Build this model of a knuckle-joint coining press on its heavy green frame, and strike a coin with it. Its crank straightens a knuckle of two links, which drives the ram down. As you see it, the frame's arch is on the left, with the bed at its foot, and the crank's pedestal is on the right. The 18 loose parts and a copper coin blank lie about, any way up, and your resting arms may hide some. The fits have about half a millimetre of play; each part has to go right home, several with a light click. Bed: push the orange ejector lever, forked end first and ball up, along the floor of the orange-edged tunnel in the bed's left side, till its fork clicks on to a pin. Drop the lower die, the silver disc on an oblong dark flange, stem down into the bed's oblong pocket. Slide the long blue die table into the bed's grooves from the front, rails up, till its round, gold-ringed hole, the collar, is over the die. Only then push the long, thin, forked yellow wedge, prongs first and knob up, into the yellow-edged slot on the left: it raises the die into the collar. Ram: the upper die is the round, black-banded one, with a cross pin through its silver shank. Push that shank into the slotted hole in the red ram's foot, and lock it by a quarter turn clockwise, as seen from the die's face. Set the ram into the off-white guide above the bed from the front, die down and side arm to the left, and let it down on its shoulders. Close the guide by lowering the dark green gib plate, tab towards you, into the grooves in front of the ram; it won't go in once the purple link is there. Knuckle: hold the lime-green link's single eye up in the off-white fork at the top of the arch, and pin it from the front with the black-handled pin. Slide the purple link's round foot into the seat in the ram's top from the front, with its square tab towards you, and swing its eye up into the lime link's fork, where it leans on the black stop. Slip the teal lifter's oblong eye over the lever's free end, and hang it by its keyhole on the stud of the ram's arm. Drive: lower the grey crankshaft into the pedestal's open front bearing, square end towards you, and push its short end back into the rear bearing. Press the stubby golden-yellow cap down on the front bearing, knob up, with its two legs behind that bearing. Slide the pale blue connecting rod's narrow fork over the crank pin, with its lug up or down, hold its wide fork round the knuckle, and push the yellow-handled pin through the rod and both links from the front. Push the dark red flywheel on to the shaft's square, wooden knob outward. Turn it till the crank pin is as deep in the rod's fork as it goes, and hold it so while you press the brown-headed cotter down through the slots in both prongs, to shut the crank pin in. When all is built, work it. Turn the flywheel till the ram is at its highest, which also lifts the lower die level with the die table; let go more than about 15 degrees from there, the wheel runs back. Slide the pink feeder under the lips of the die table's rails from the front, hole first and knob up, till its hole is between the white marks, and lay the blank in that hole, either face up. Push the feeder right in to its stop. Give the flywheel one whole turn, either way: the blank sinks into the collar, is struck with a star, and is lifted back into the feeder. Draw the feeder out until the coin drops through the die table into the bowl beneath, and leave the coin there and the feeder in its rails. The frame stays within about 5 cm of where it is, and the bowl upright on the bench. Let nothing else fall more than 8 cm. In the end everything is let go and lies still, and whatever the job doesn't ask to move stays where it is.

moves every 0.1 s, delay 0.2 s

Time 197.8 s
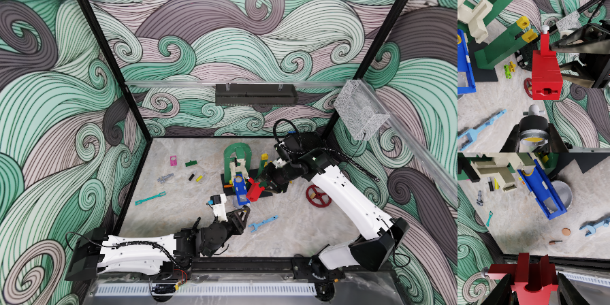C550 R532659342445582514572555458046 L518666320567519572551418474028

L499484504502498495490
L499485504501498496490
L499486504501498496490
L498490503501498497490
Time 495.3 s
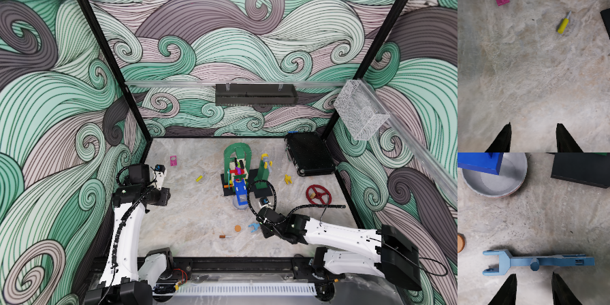C550 R542709325482586548593499537037 L434677339506588547599500487045

R499512503
R500512502
R501511501
R501510500
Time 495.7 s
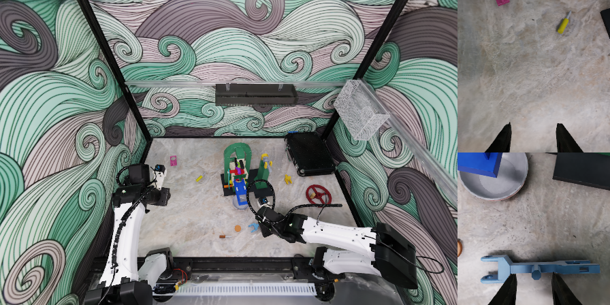C550 R541710326481586548593499537037 L434677339506588547599500487045

R502509500
R502509499
R503509499
R503509499
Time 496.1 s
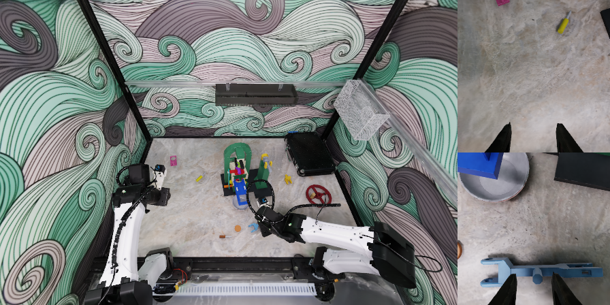C550 R541711327481585548593500537037 L434677339506588547599500487045

R503507499
R501503500
hold
hold
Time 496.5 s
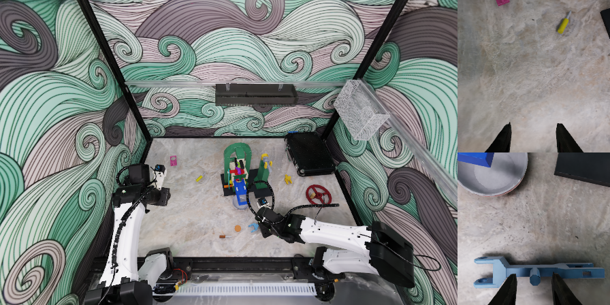C550 R541713327482586548592498539037 L434677339506588547599500487045

hold
hold
R501501499500500500463
R500501500500500500463
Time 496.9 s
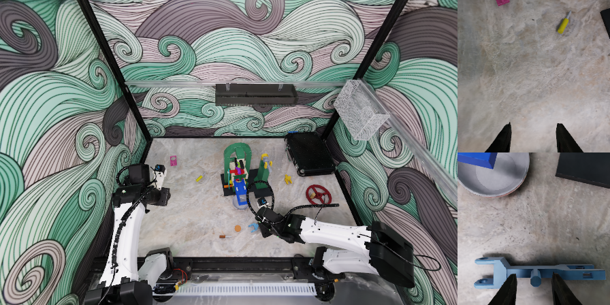C550 R541713327481586548592498539037 L434677339506588547599500487045

R500500500500500500484
R500500500500501500491
R500500500500500500491
R500500500500500500491
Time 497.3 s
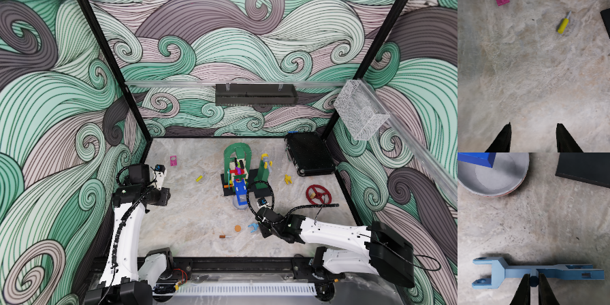C550 R541713327481586548592498539010 L434677339506588547599500487045

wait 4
R500498500 L501494502503502496482
R500496500 L502487504505503493482
R500492500 L505491514510506488489
R500487499 L509497523515509484500
R505474502500501500491 L512507531518511482500
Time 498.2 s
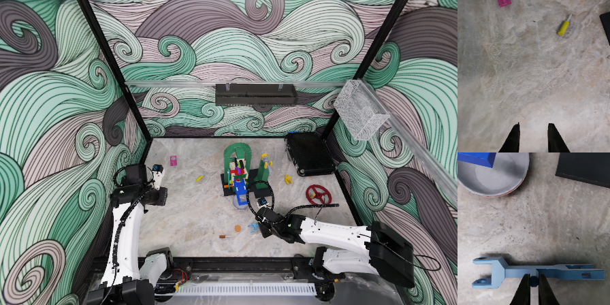C550 R541713327481586548592498539010 L433675340509586550599496488028

R508461505500502500491 L514515535520512481500
R518458511500504500491 L515513537520511482500
R529465514500505498491 L515508539520509484500
R536477511498504496491 L514502536519508486500
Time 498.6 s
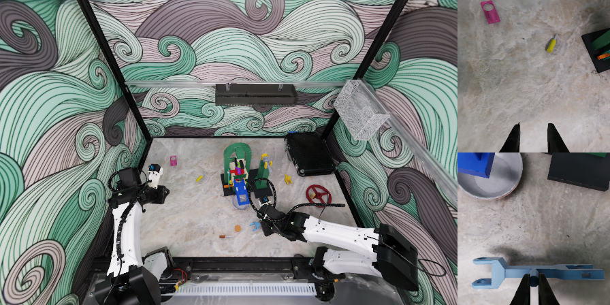C550 R543705328482586548593499536010 L434682347527576559596480482028

R539484509497503495491 L513502533517506487500
R537483510498502497491 L512505529515505487500
R533481511499501498491 L512506526512504487500
R531475513501499500491 L510506521511503488500
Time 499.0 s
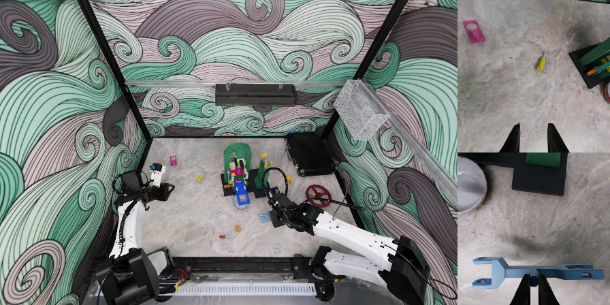C550 R557701333490588547596496527010 L437686356538564566592472474028

R528470514501498500491 L507505518511503489500
R526468514502497501491 L505504514510503490500
R526468511501496502491 L505505512509503491500
R529470507500496503491 L505505510508504492500
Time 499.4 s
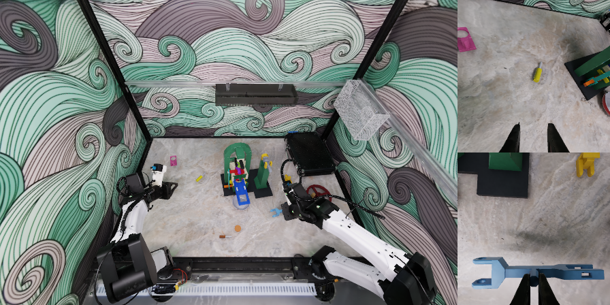C550 R569696338494588547598495521010 L438691361545556570589465471028

R525473504500496503491 L505504507507504494500
R524472503500496503491 L506506507506505494500
R524470503500496503491 L508508507506505494500
R521471503500497503491 L508509505505505495500
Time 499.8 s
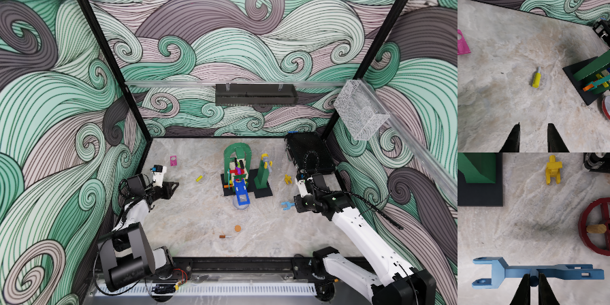C550 R580690341494589546598497518010 L439694363549550571587462468028

R522470502500498503491 L511511507503507496500
R522471499500498503491 L513511511503508497500
R521472496501498502491 L516513514501509498500
R519473494502499502491 L518510517501510500500
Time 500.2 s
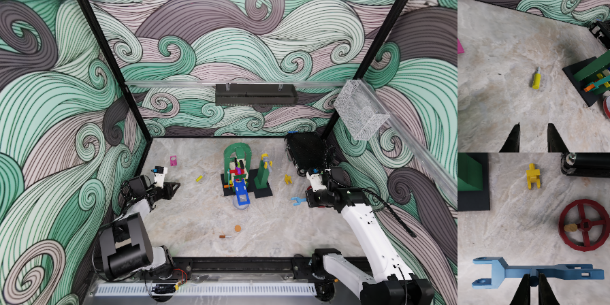C550 R590682343494589545599500514010 L440699365552549570584459466028

R507481494501496502491 L518505519502510502500
R500487495501496502491 L517504520502509503500
R494490498501495501491 L516508517501508504500
R494491499502496501491 L515511516500507505500
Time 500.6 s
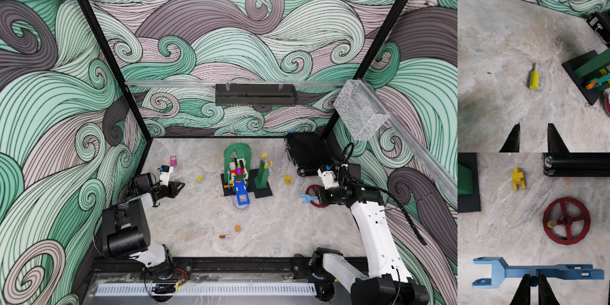C550 R597678341495589546599500511010 L444704370558551564581457460028

R495490501502497501491 L514511515500506505500
R496490501503498501491 L513510514501506505500
R496491502503498501491 L512510513501505504500
R497494501 L512510512501505504500
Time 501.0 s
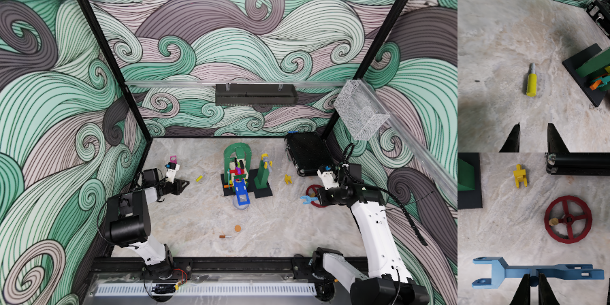C550 R596677341494589545599500513010 L449708374560554559580458457028

R499496500 L509507509501504503500
R499497500 L509506508502503502500
L508505508502503502500
L509506508502503502500
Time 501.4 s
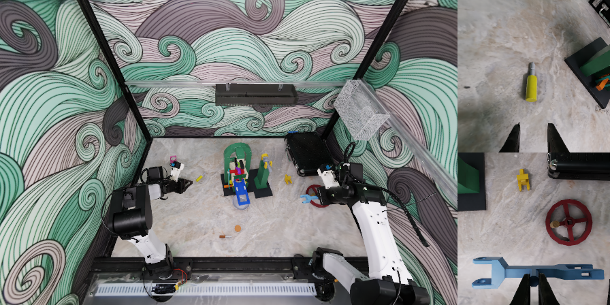C550 R596676341492588547599501514010 L451711376560557556580460455028

L507504507502502501500
L506503507
L507504507
L509505507501502501500
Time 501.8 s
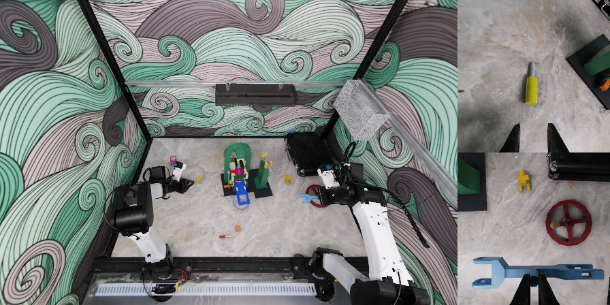C550 R596675341492588547599501514010 L452712377560557555580461454028

L509506507
L507503506
L504501505
L504500504
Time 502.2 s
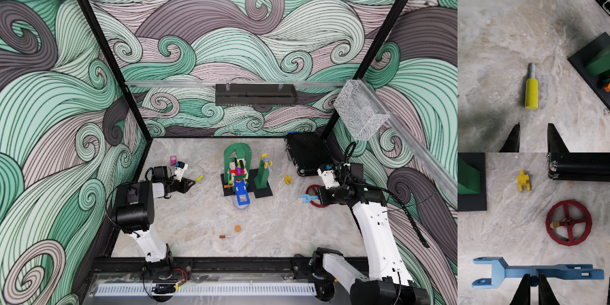C550 R596675341492588547599501514010 L454714378560558555579462453028

L504500504
L504500504
L504500503
L503500503
L502499502
